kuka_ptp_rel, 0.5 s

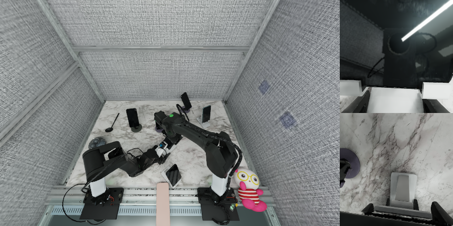R joints 44 107 89 -65 11 86, 297 -69 115, 21 -8 -97, -68 -73 -9, 73. L joints -56 112 27 56 -11 -4, 253 -21 14, 63 -61 -48, -71 -71 -3, 67. Camera -54 -54 791, 63 0 -77, 0 -100 0

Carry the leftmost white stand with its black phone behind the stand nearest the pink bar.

R: PTP_REL {A1 1.73, A2 -3.11, A3 0.26, A4 -0.69, A5 -0.05, A6 0.22}
R: GRIP(98.4)
L: PTP_REL {A1 -0.17, A2 -5.47, A3 -2.69, A4 -1.37, A5 -0.22, A6 -0.22}
L: GRIP(84.4)
